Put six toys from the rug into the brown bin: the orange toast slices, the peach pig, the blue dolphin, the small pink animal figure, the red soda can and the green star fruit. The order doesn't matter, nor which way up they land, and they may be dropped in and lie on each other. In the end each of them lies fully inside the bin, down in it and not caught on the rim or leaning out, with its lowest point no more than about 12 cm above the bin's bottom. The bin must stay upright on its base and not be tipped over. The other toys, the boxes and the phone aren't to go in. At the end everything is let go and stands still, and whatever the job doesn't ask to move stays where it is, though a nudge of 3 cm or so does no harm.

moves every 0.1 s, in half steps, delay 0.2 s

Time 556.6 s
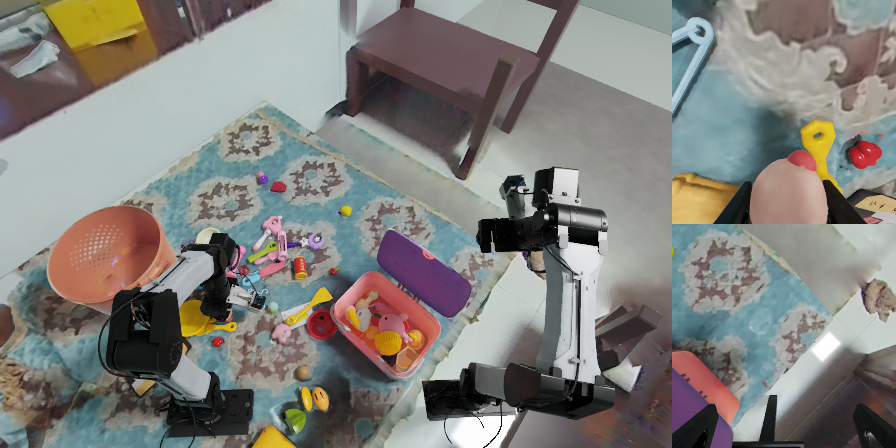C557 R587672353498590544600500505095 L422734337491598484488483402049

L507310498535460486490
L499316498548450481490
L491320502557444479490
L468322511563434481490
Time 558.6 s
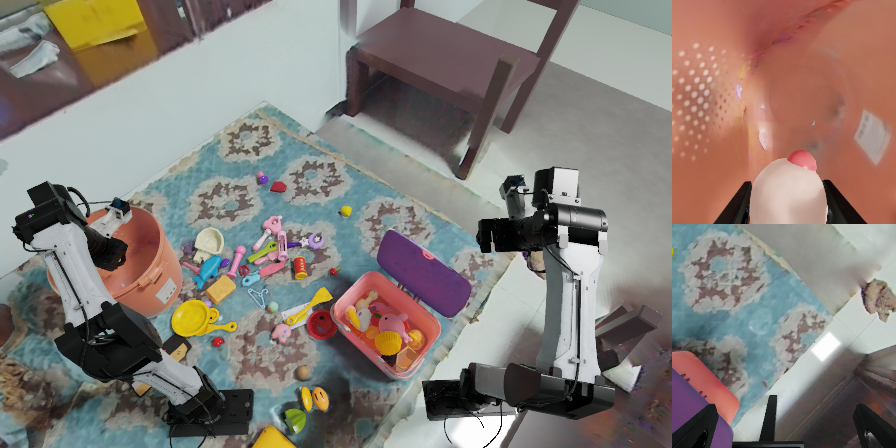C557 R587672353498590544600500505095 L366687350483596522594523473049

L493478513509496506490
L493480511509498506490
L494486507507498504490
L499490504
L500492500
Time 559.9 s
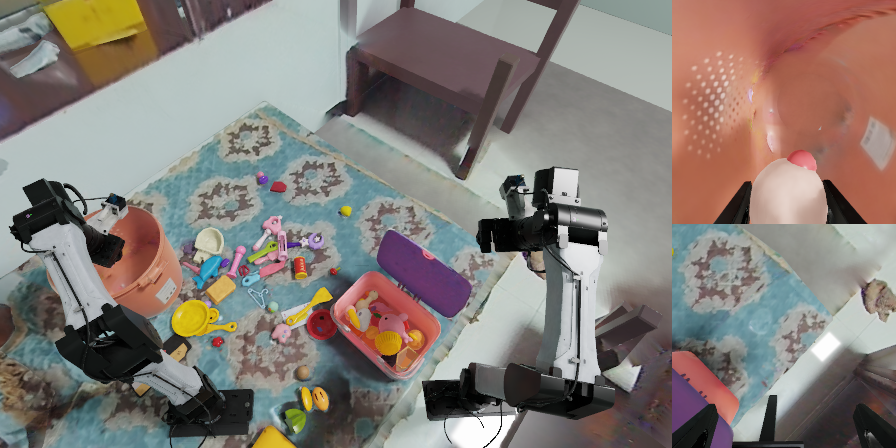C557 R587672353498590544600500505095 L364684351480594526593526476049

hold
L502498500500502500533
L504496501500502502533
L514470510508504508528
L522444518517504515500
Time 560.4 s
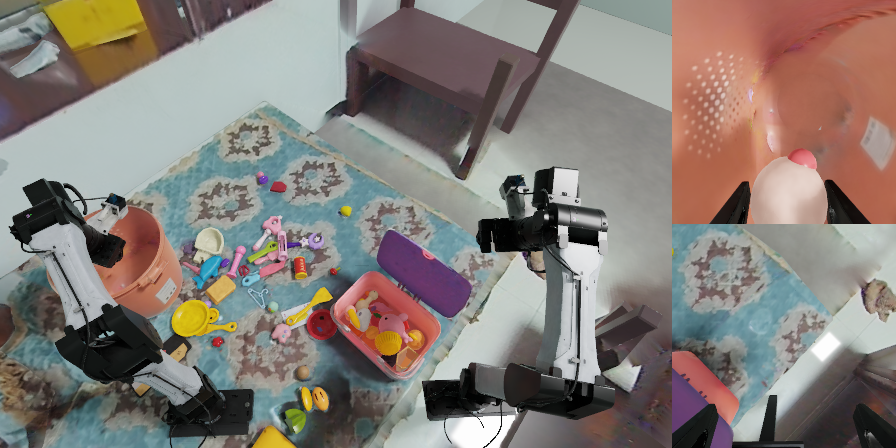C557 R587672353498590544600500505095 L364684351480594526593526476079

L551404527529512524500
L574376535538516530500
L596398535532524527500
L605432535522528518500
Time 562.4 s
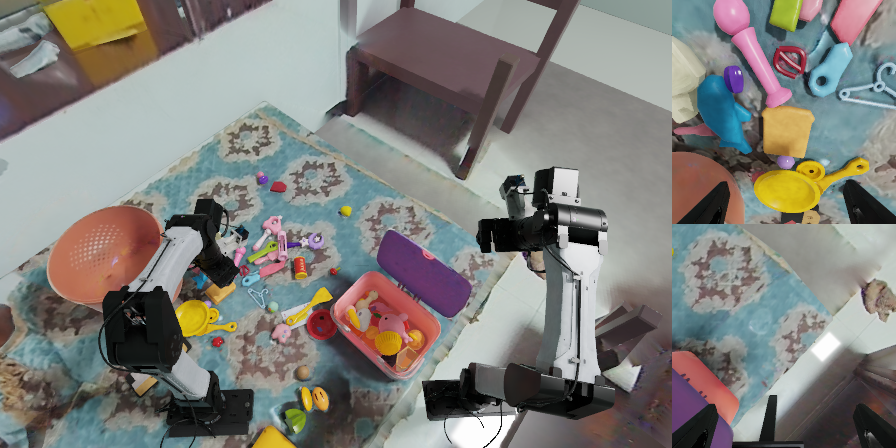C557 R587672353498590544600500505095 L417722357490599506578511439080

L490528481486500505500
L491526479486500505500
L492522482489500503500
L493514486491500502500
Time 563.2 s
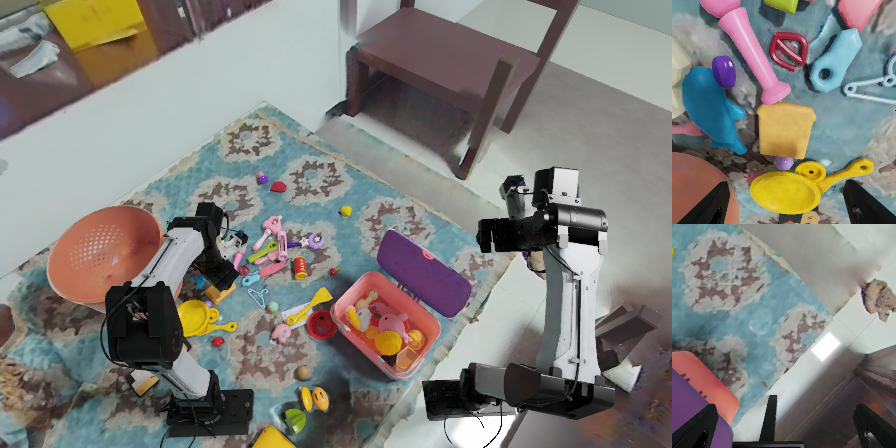C557 R587672353498590544600500505095 L415726355489599501579509439080

hold
hold
hold
hold
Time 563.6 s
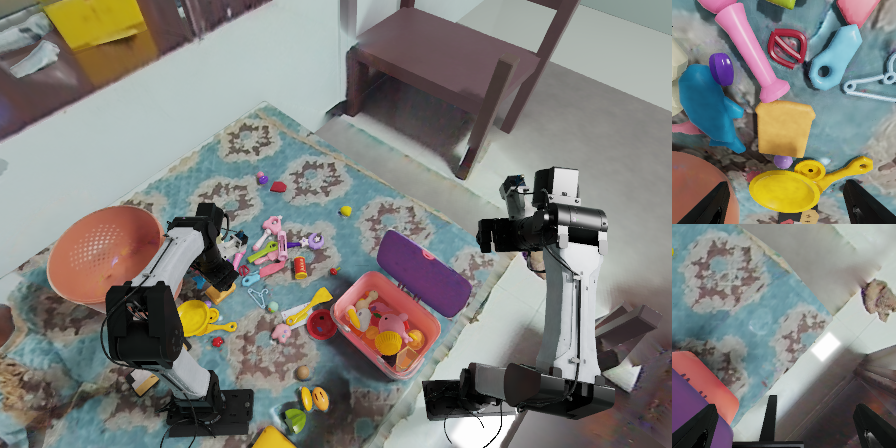C557 R587672353498590544600500505095 L415726354489599500579509439080

hold
L497514518508510502500
L491530535514518503500
L487558536514518502500
L485578535514514502500
L486582523508506500500
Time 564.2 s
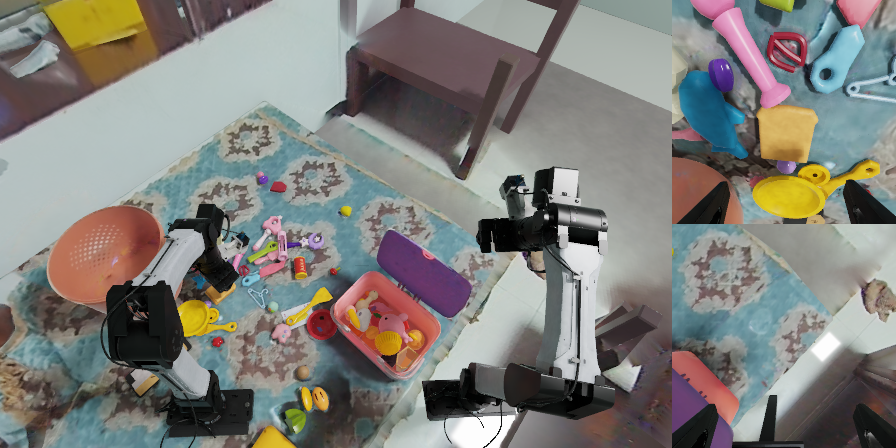C557 R587672353498590544600500505095 L415729356488599503575511435080

L488574515506500501500
L491554512506498501500
L492540506504498501500
L494526500502498500500
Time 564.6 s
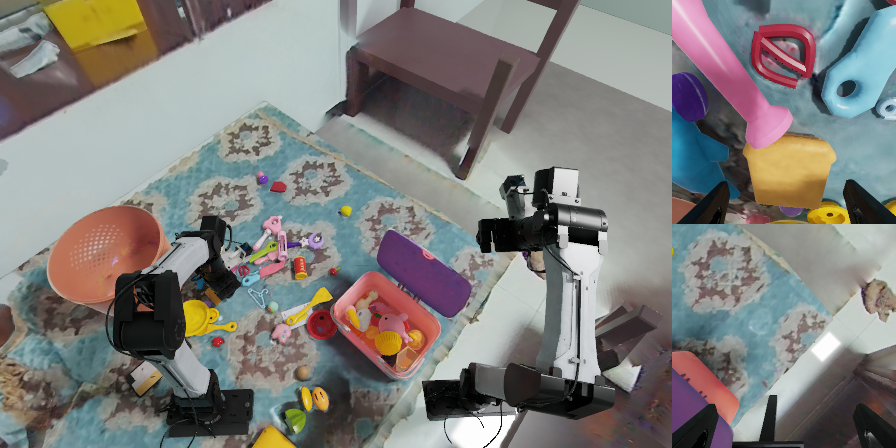C557 R587672353498590544600500505095 L414742355488599502573510433080

L493520494498498500500
L495512495498498500460
L494510499500498500460
L496508499500498500460
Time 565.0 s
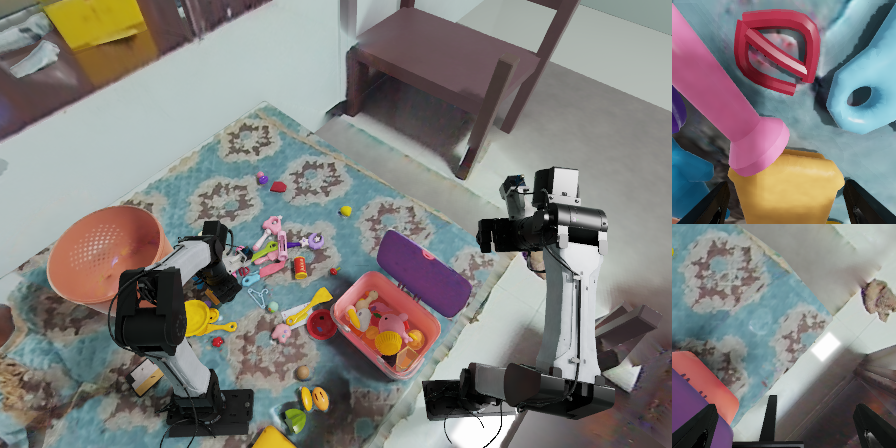C557 R587672353498590544600500505095 L413744355488599501574510433071

L496508499500498500460
L496508499500498500460
L496508499500498500460
L500464475488498499490
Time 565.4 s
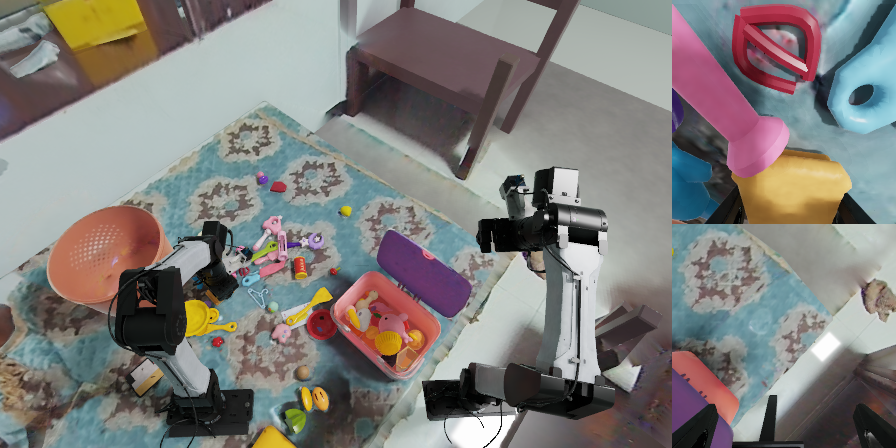C557 R587672353498590544600500505095 L413745354488599501574510433056

L504420452478496498490
L508364461484494498490
L514318487499492498490
L516296525526488494490
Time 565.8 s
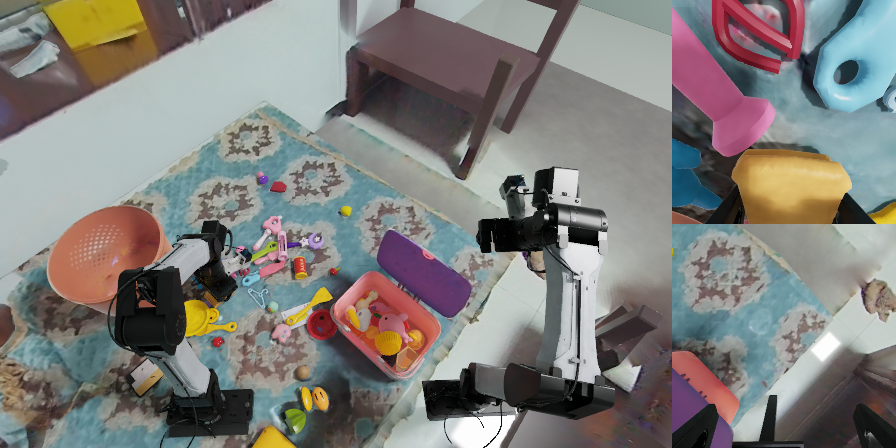C557 R587672353498590544600500505095 L413739351488599493574504433056

L518298544541486492490
L510306540550482490490
L507308539557478486490
L490306524560470484490
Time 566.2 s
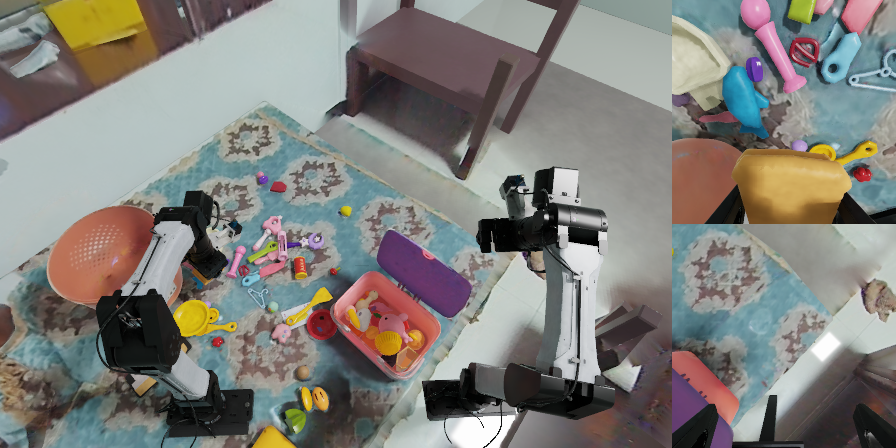C557 R587672353498590544600500505095 L413708360488599513577517439056

L474302514564462483490
L443318498560452482490
L423336485556444483490
L395386475539436483490
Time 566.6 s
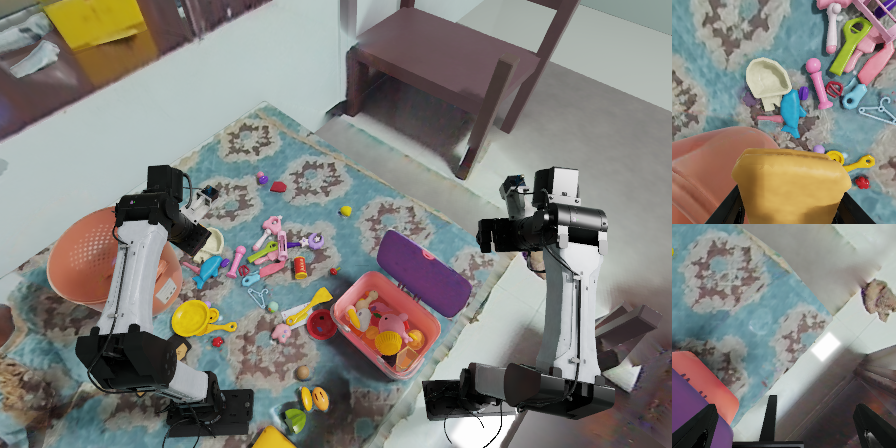C557 R587672353498590544600500505095 L407680363488591540587529460056

L379426471527432482490
L370490467509432480490
L366534468496432474490
L381574474485442471490
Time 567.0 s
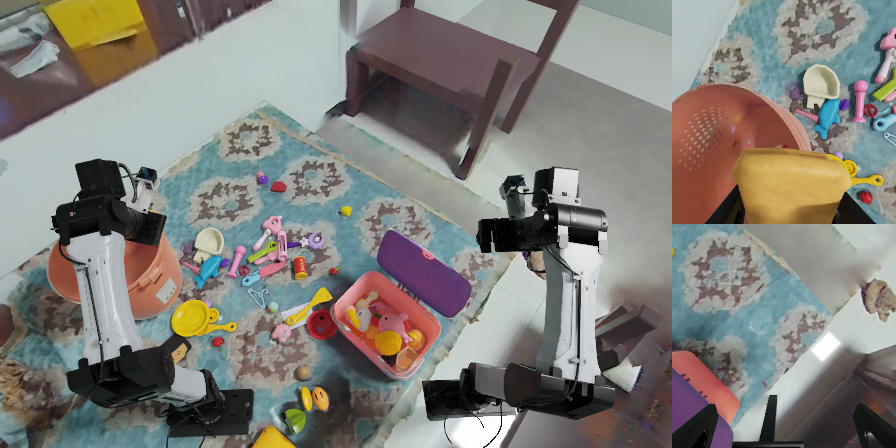C557 R587672353498590544600500505095 L389668358478586547596528494056

L396588478483450471490
L435564488489468479490
L462538494497482487490
L489508501503494495490
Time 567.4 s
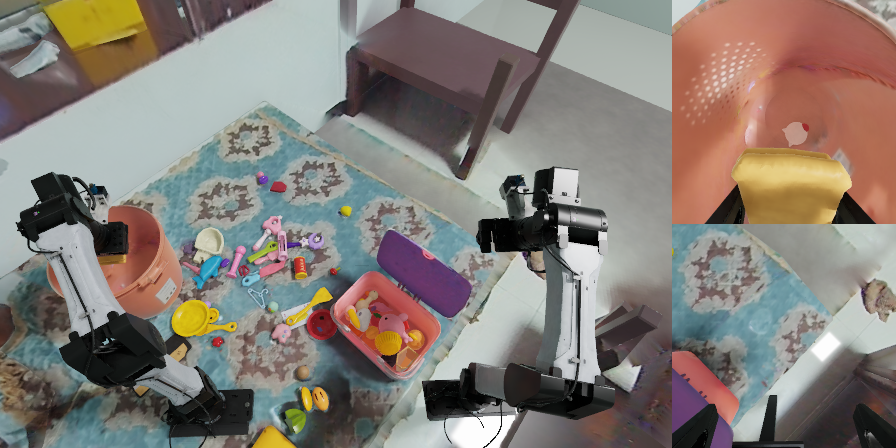C557 R587672353498590544600500505095 L365684351478594525595515526056

L500494506507498498490
L504488509509500498490
L504488509509500498490
L504488509508500500490
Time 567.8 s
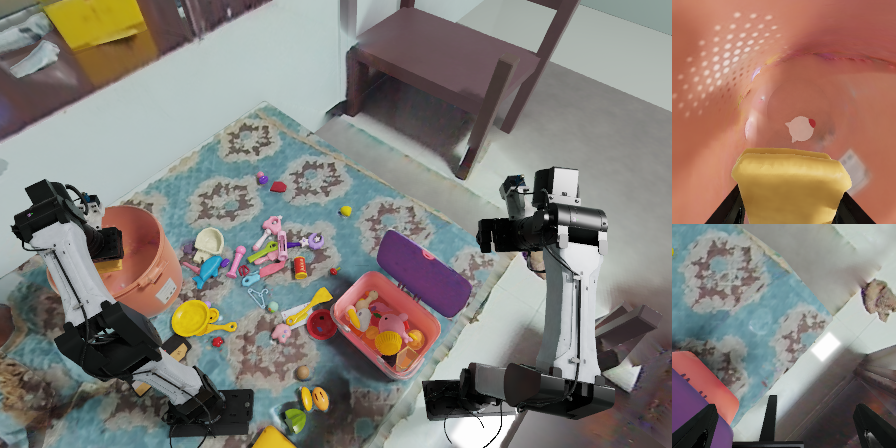C557 R587672353498590544600500505095 L364686350480595523595514528056

L504488509506500500460
L502488509506500500460
L502488509506500501460
L500488506
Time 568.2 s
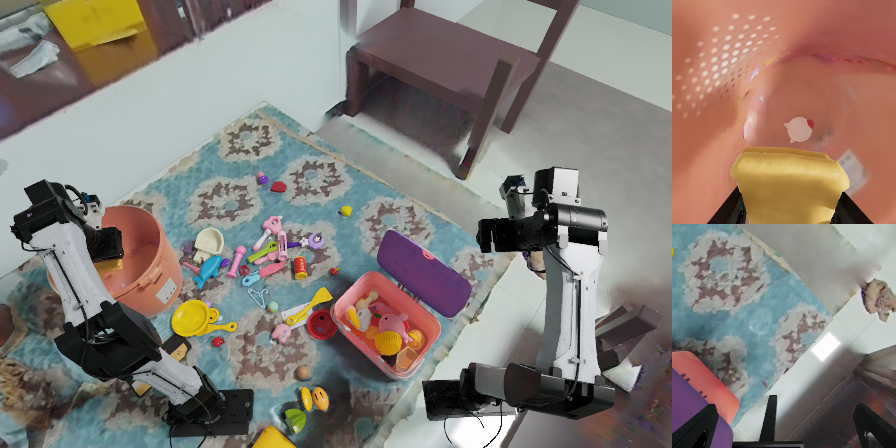C557 R587672353498590544600500505095 L364686350481595524595512528054

L499490506
L499490504
L500490502
L500492502
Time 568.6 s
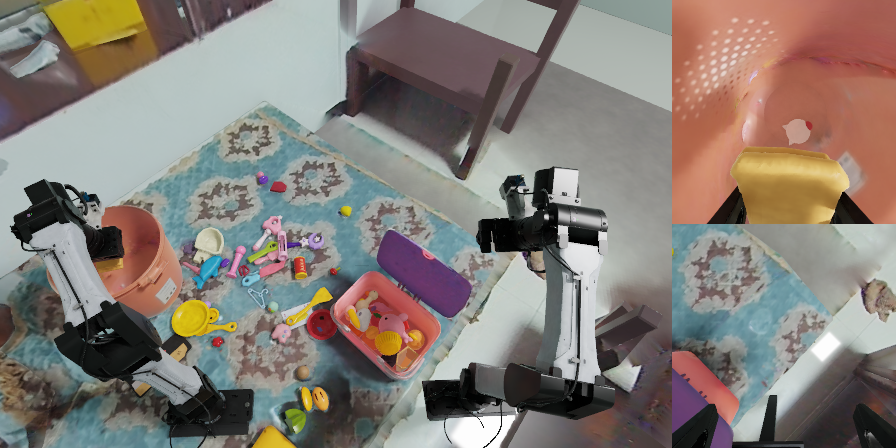C557 R587672353498590544600500505095 L364686351481595525595512528054

L500494500
L500494500
L500496498
L500496498
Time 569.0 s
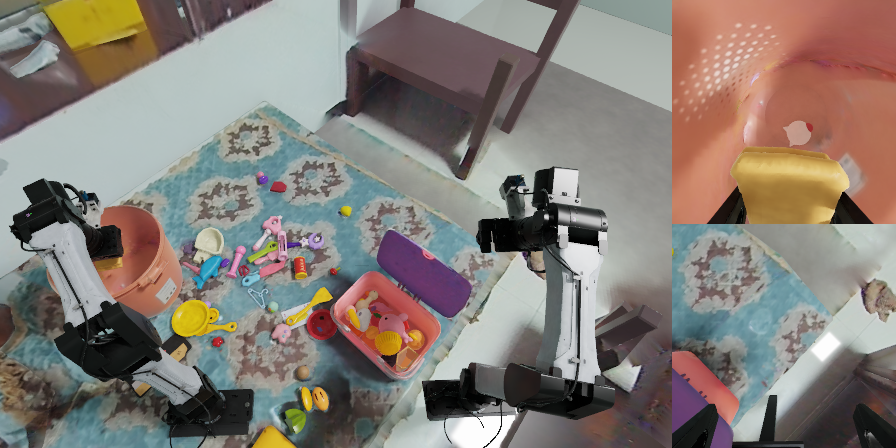C557 R587672353498590544600500505095 L364686351480595526595512528054

hold
hold
hold
hold
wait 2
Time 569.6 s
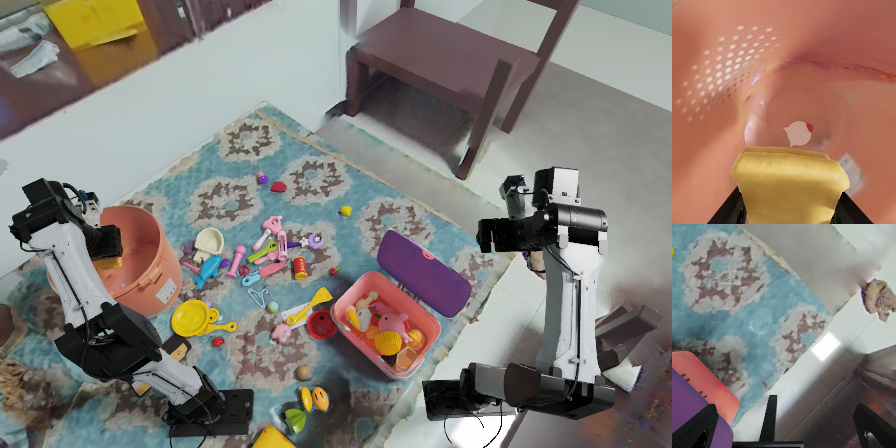C557 R587672353498590544600500505095 L364685351480594527595512529054

hold
L502500500500500500524
L504496501500500500524
L512476509502504507521
L522454518505510514500
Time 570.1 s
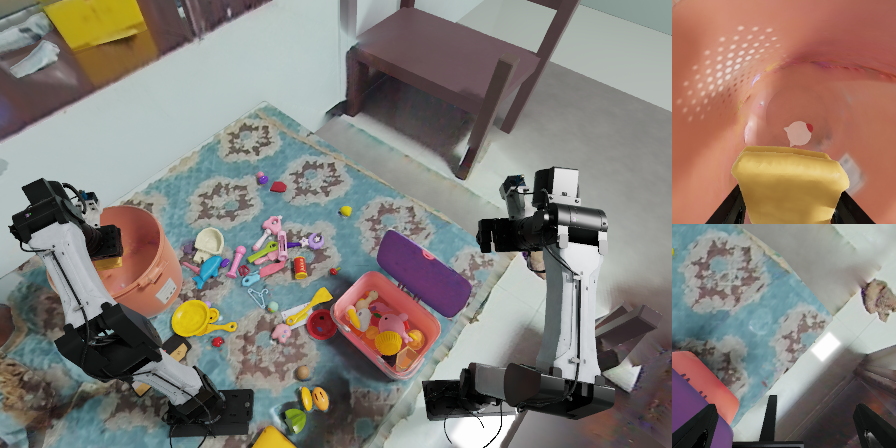C557 R587672353498590544600500505095 L364685351480594527595512529066

L548422539509522521500
L567400552513530528500
L589418564507538529500
L601448567498540524500
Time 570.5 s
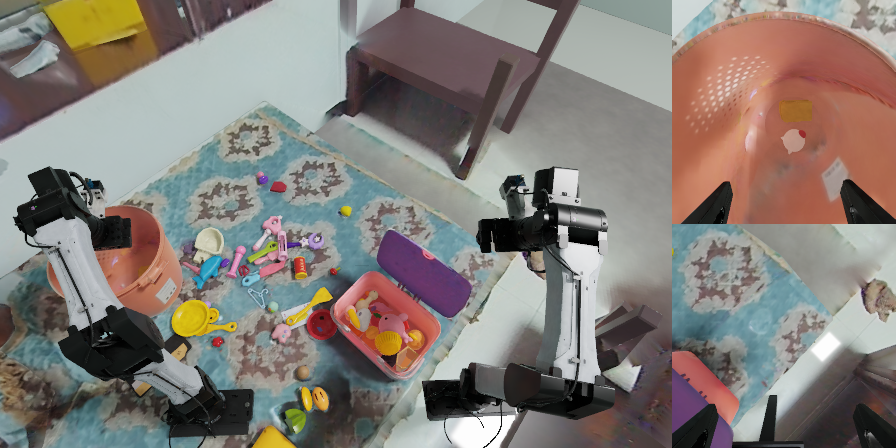C557 R587672353498590544600500505095 L369677357476591533596517522077

L609510565479542519500
L611560567463540515500
L602620561446532509500
L592650550439526505500
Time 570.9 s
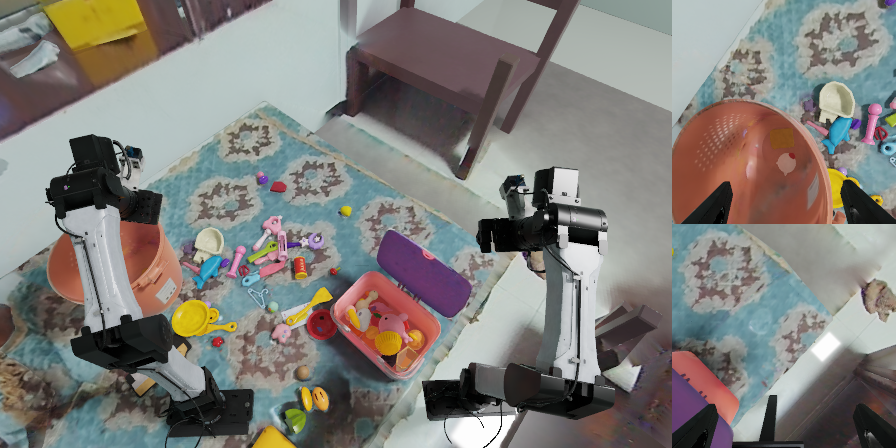C557 R587672353498590544600500505095 L389665369475586545596528500077

L569668528435512502500
L553674511436500498500
L526684496437486494500
L510696486438476491500
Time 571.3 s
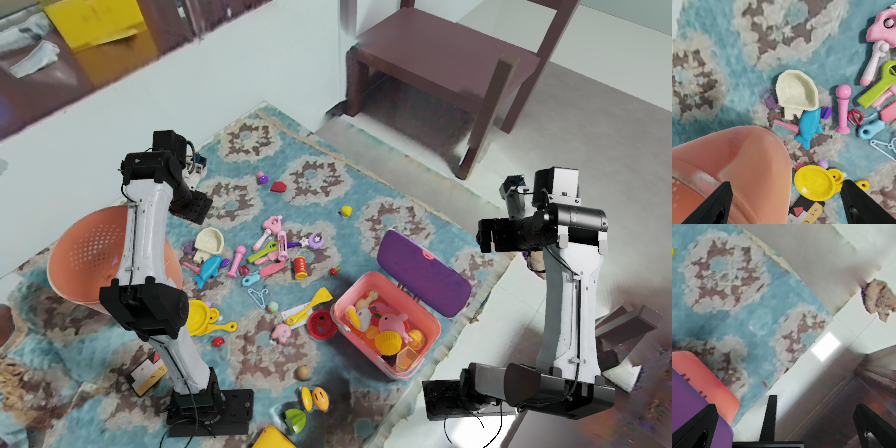C557 R587672353498590544600500505095 L406685379480595524594526476077

L487690476445472488495
L478678472456472487495
L476630465467482492500
L481590462474490496500
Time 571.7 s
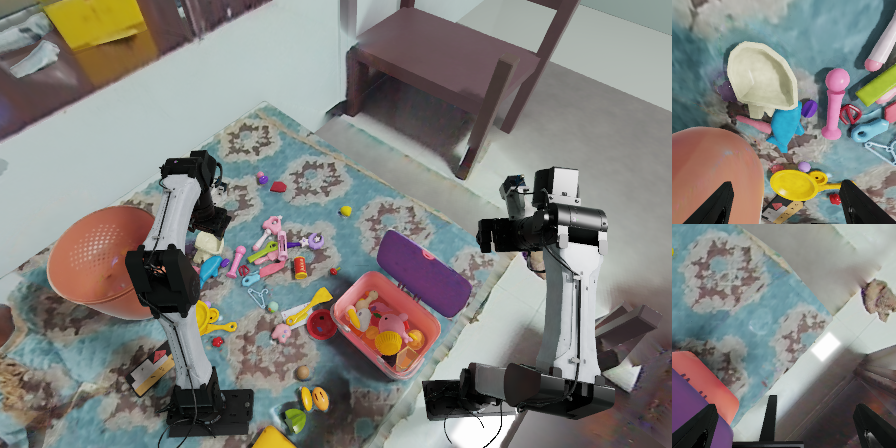C557 R587672353498590544600500505095 L408712378484599495596515478074

L493552471482498499500
L497536479486500498500
L500528484488500499500
L501528482488500499500
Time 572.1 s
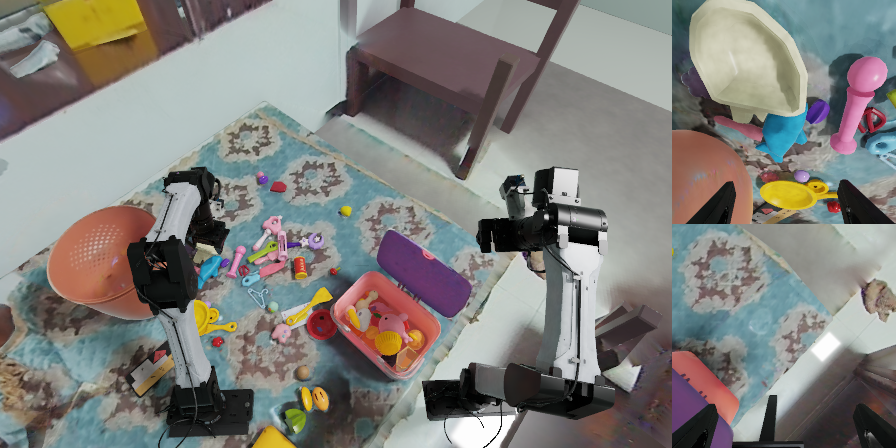C557 R587672353498590544600500505095 L405723375486598486598512483072

L499526479486500498500
L499526479486500498500
L501522482488500499500
L500520484488500499500
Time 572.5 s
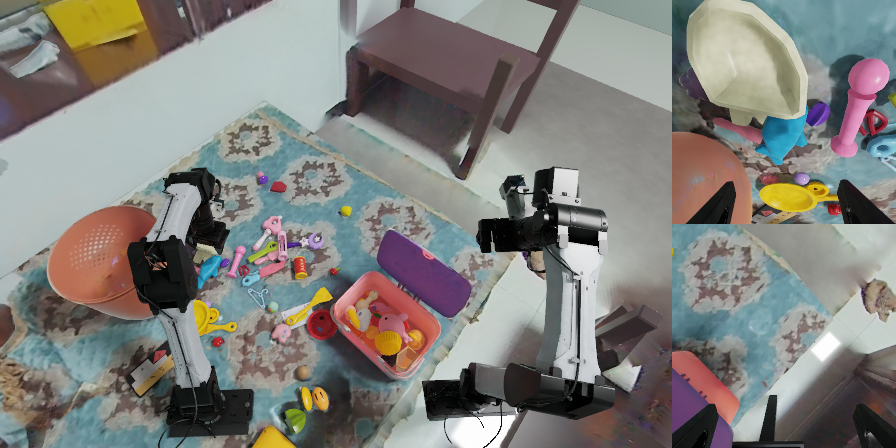C557 R587672353498590544600500505095 L405724375486598486598512483072

L499514487490500499500
L500506492
L499498496
L498494500
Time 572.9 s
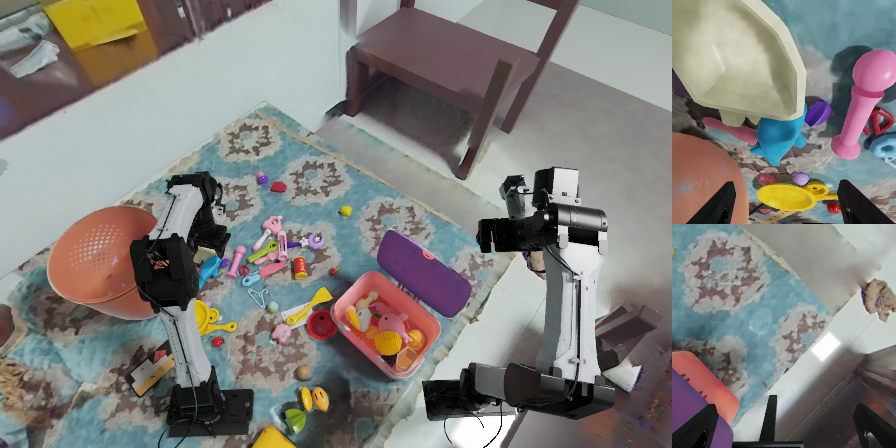C557 R587672353498590544600500505095 L405727373486597481598510482072

L500494500
L500496502
L499496504
L499496504
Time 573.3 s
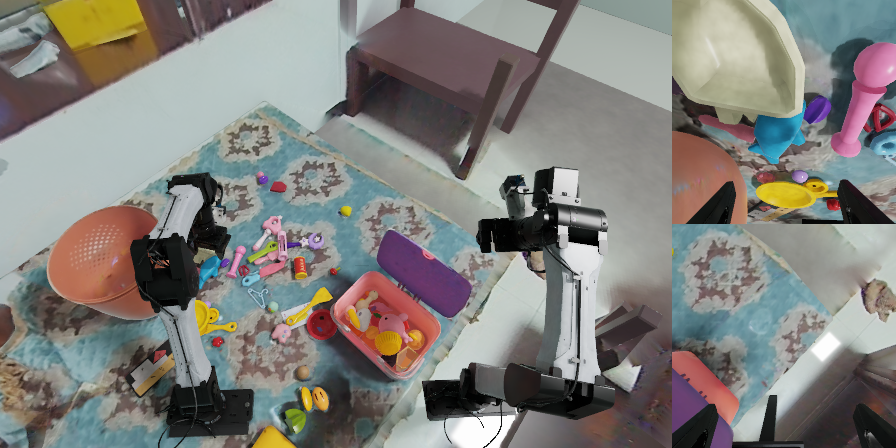C557 R587672353498590544600500505095 L405727373486597480598510482072

L499496504
L499496504
L499496504
L499496504
L493520519514492502500
L487544534524482504500
L485572525522484503500
L484582514518488503500
L489566501512494501500
L493548494506498501500
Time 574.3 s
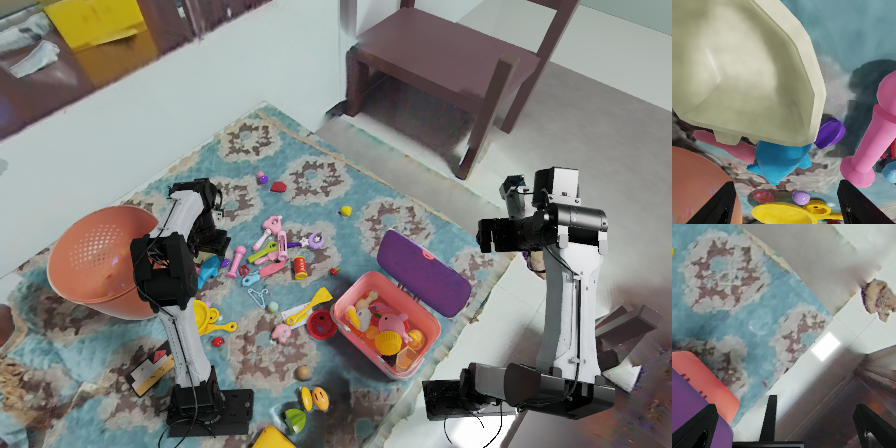C557 R587672353498590544600500505095 L403735373486598483599511487072

L498526491504498501500
L501516488500498500500
L501508490
L500504494
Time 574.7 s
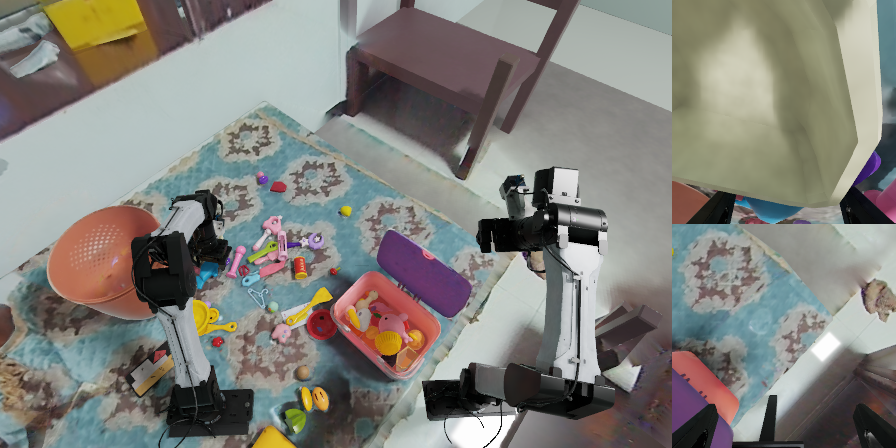C557 R587672353498590544600500505095 L402743371487597482599511489072

L500502494
L500502494
L500502494
L501502494
L501502494
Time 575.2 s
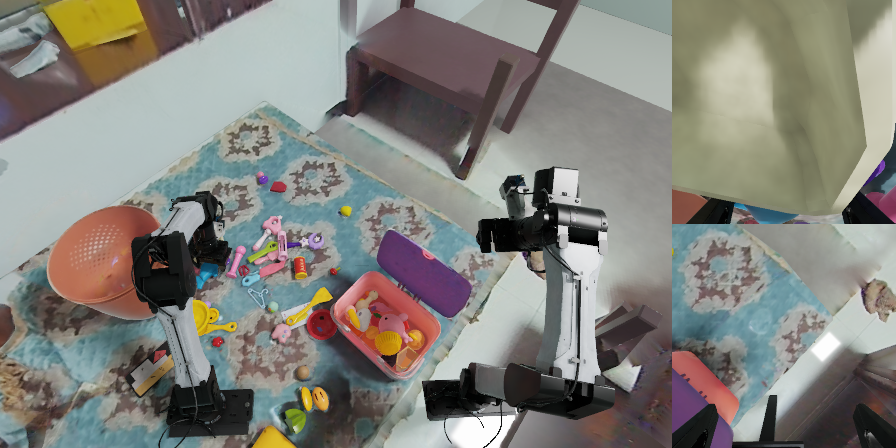C557 R587672353498590544600500505095 L402743370487597482599511489072

L501502496
L501502496
L501502496
L501502496
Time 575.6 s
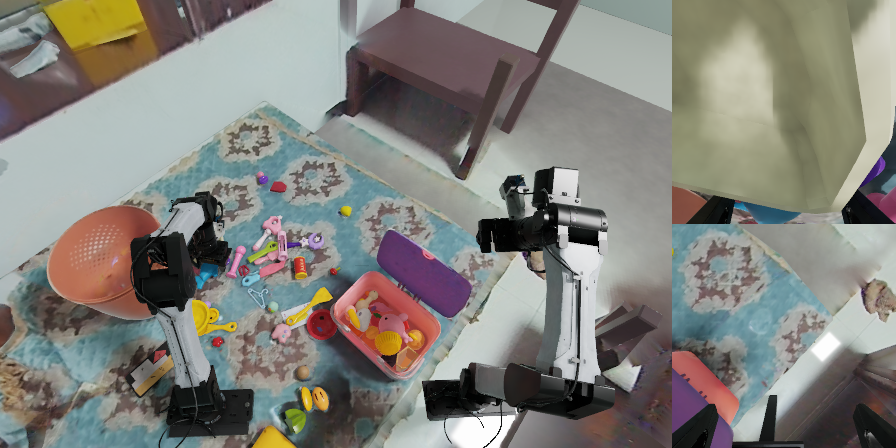C557 R587672353498590544600500505095 L402743370487598483599512489072

L501502496
L501502496
L501502496498500500460
L501502496498500500460
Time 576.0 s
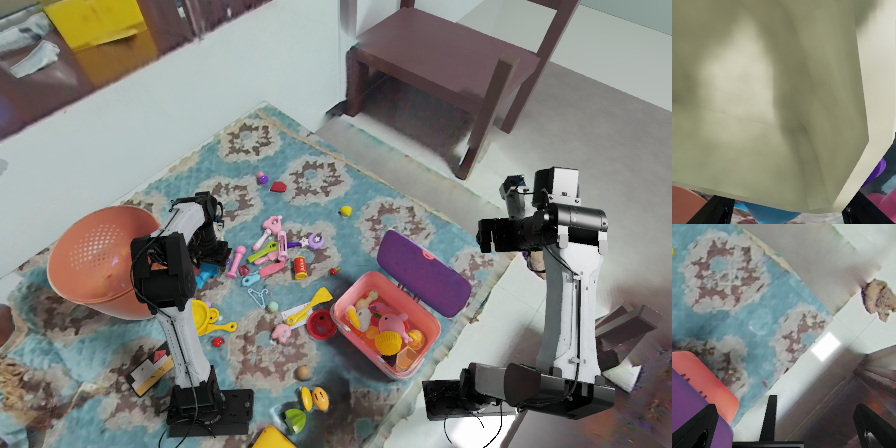C557 R587672353498590544600500505095 L402743370487598483599512489072

L500500498498502500460
L500498502500502500460
L500498502500502500460
L500498502500502500460
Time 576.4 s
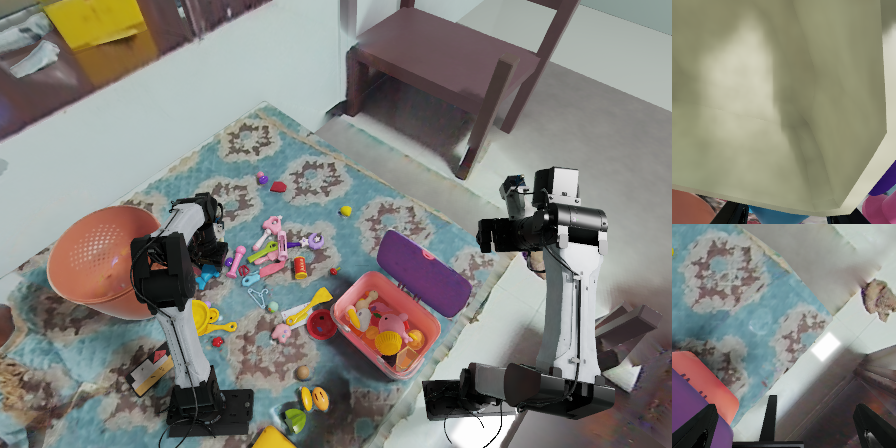C557 R587672353498590544600500505095 L402744370487597482599512490052

hold
hold
L499498504
L499498504
L499498504
L499498504
L501498504
L501498504
L501500504
L501500504
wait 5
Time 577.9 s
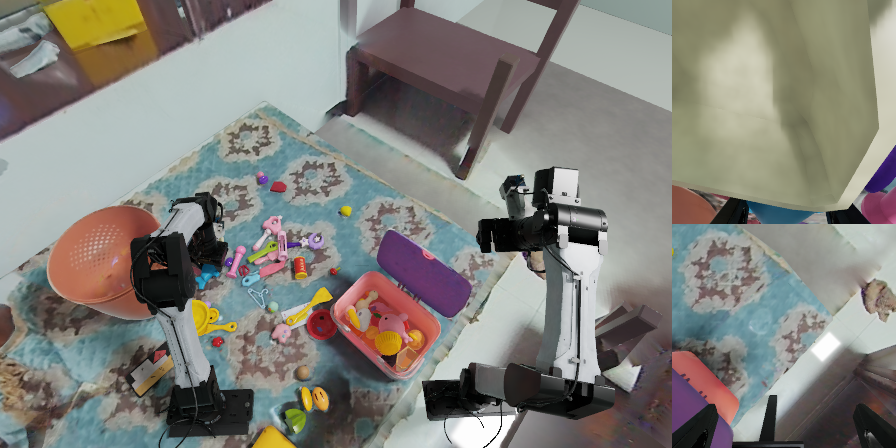C557 R587672353498590544600500505095 L402743370487598482599511489052

L504466483490498499490
L509430463480498499490
L514382470485496500490
L518350478493494504490
L525328498516492508490
L531314514536492513490
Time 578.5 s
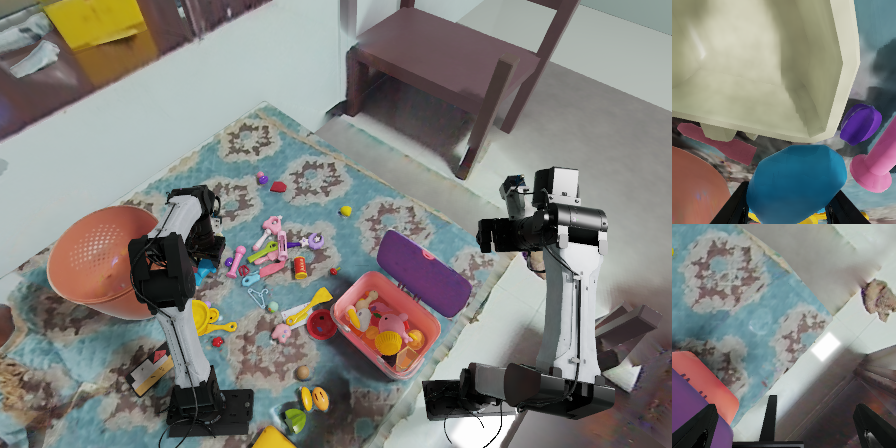C557 R587672353498590544600500505095 L403731370487597478599511489052

L530308512551488511490
L522310512562482509490
L504316501565474502490
L488318497569468497490
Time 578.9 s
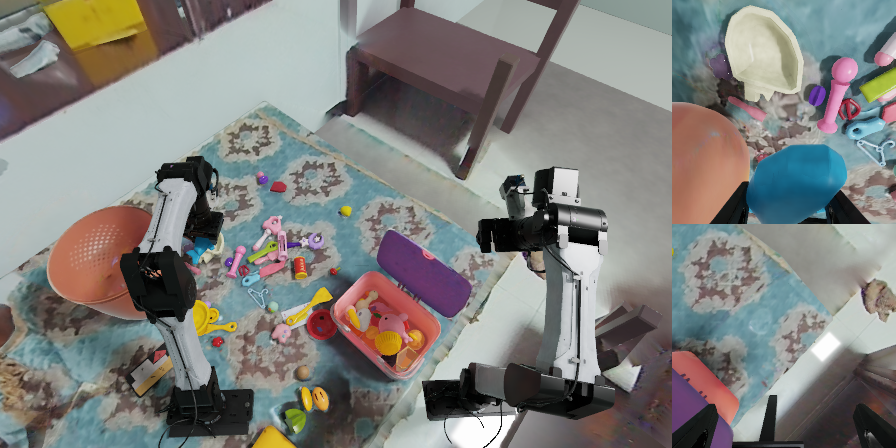C557 R587672353498590544600500505095 L408706374484599498599515493052

L459324490572462492490
L437328486573458488490
L406354478566452490490
L388372478564450493490
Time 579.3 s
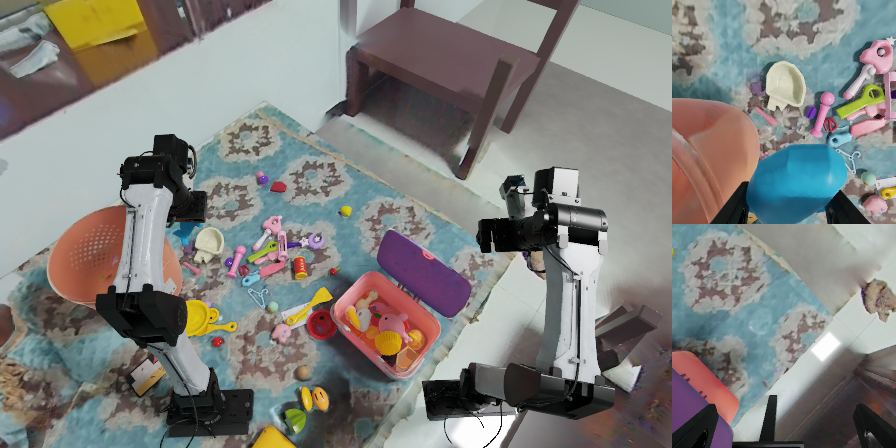C557 R587672353498590544600500505095 L405676371483593532598512515052

L374428474545448493490
L367470470531446491490
L377532465513446483490
L388576461500448475490
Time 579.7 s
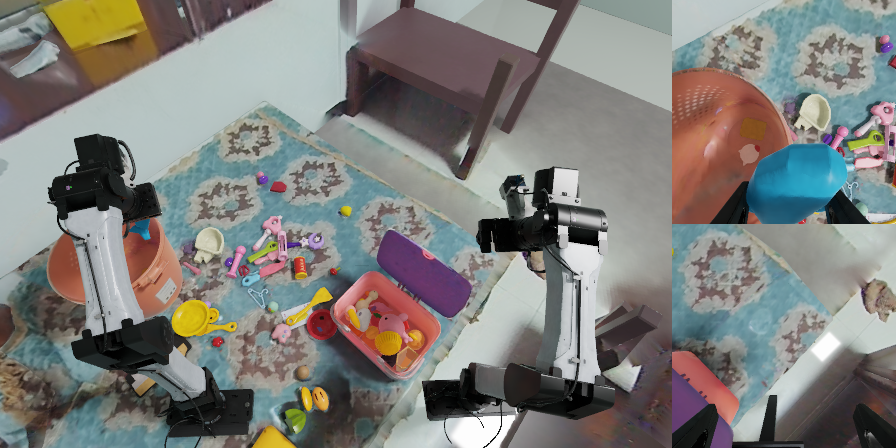C557 R587672353498590544600500505095 L387663364475585546591505541052

L412602457493452469490
L430604457491456469490
L454582472493470478490
L467560483495480486490
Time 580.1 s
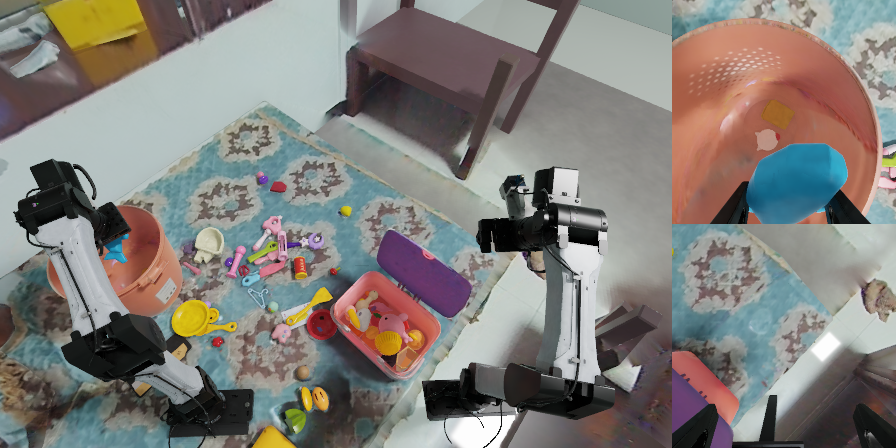C557 R587672353498590544600500505095 L369678352477592530574497567052

L482530499499490496490
L488514507504494499490
L489506510506496501490
L489506510506496501490
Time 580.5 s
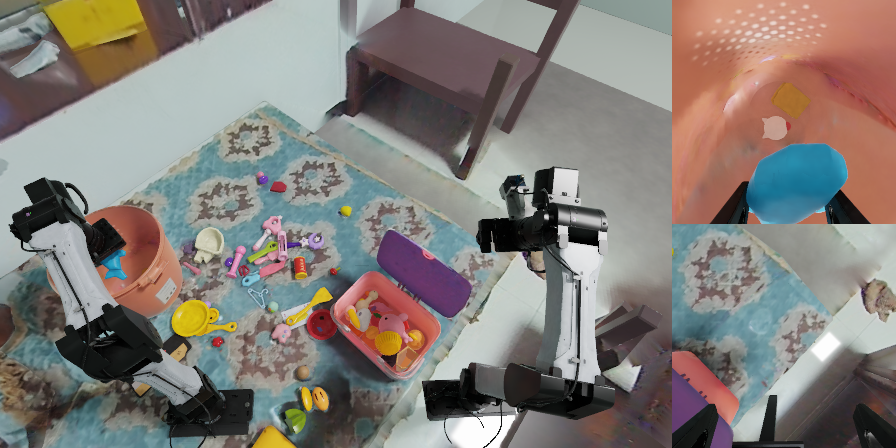C557 R587672353498590544600500505095 L366685349481595524569495572052

L490506508504496501490
L490506508504496501490
L492504506
L495504505
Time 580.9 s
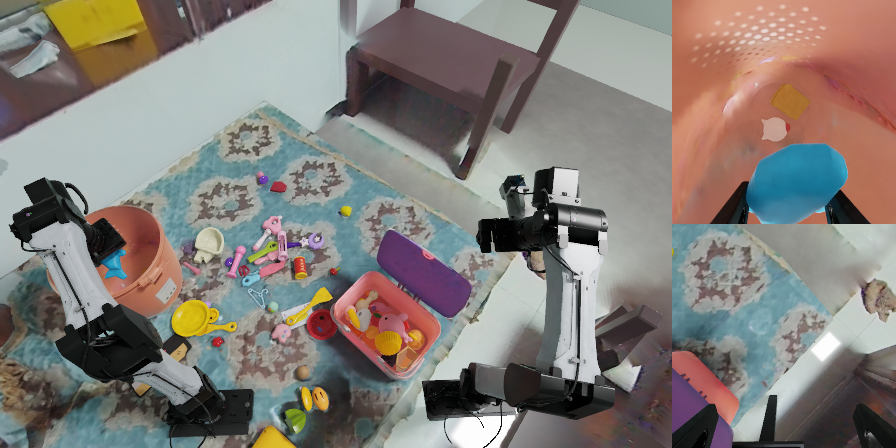C557 R587672353498590544600500505095 L366685349480595525569495572052

L497502503
hold
hold
hold
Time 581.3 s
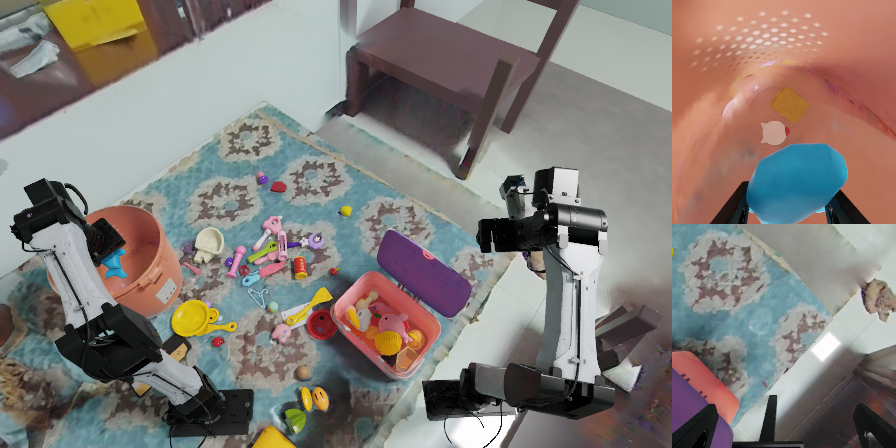C557 R587672353498590544600500505095 L365685350480594526568494573052

hold
L502496500500500500524
L506494501502500500524
L526478503504498499521
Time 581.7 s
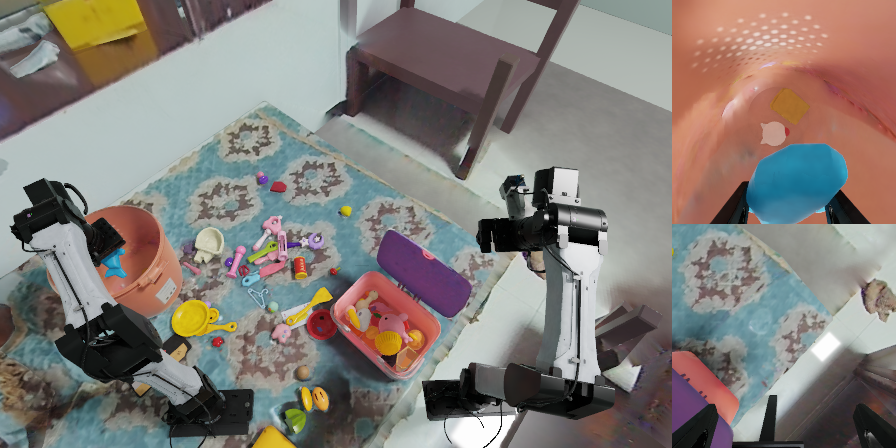C557 R587672353498590544600500505095 L365685350480594526568494573053

L547460504509498498500
L585430513515502500500
L619398520522510503500
L648392527524518502500
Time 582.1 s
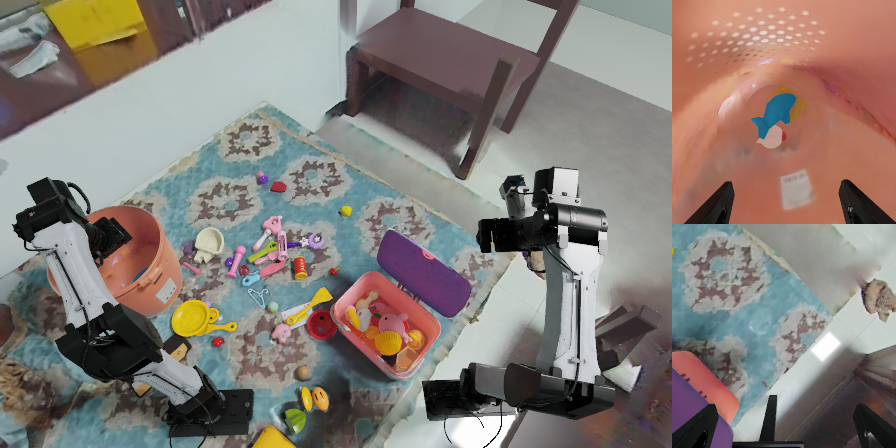C557 R587672353498590544600500505095 L368685351481595526567493574074

L659406524521524499500
L662454521506530493500
L661494523494532490500
L655530523482532489500
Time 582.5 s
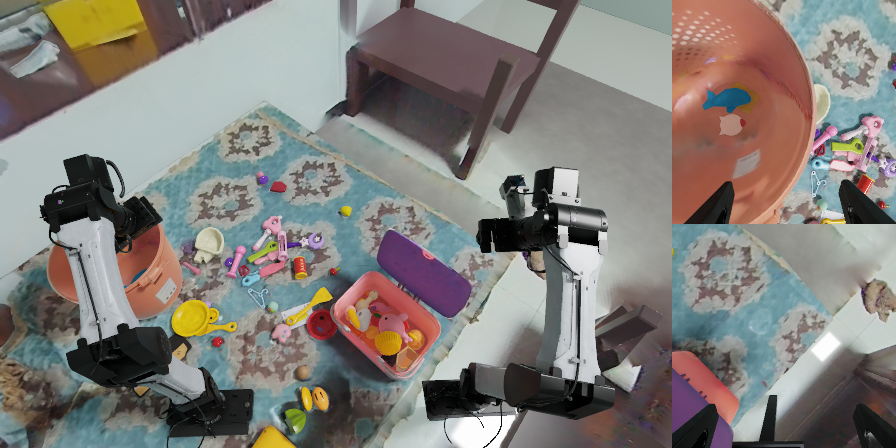C557 R587672353498590544600500505095 L394671359487590541578484561074

L650552526476532490500
L642574528471530493495
L638584527468528494495
L632594523469524498493
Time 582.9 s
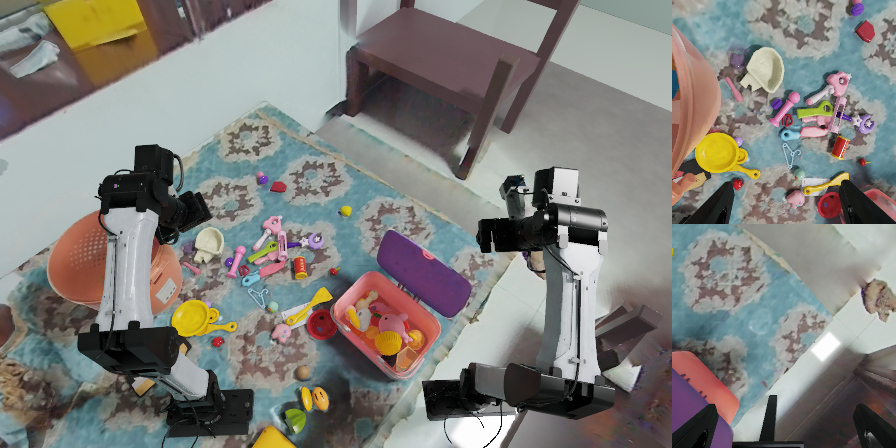C557 R587672353498590544600500505095 L420678365500595532588485545073

L629602520469522500500
L627610520475518502494
L625614519477516502500
L623616519483516504495
